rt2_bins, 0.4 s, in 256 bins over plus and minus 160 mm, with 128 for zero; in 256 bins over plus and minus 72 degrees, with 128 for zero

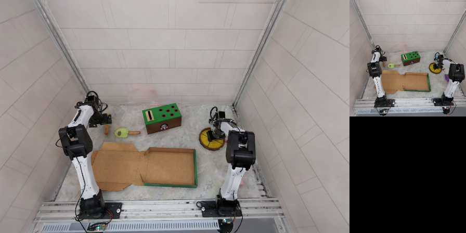R 408 -337 23, 21 4 -98, -19 98 0, 59. L 501 417 72, 24 7 -97, -25 97 1, 92. Camera -122 -58 893, 64 -2 -77, -2 -100 1

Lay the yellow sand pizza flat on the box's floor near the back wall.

0 128 128 128 128 128 128 91 128 128 128 128 128 128 1
